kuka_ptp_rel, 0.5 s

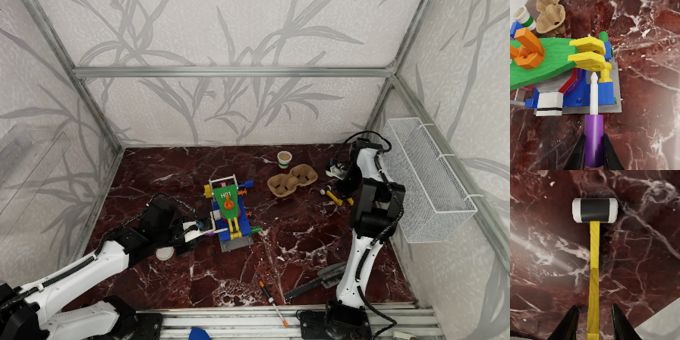R joints -15 127 108 -71 0 -50, 416 -416 75, 0 1 -100, 58 -81 0, 34. L joints -31 65 36 -17 20 42, 236 88 134, 37 -63 -69, -93 -25 -27, 16. Camera -121 -72 892, 63 0 -78, -1 -100 0

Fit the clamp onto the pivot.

R: PTP_REL {A1 -0.03, A2 -0.08, A3 -0.01, A4 -0.05, A5 0.00, A6 -0.03}
R: GRIP(34.0)
L: GRIP(0.0)
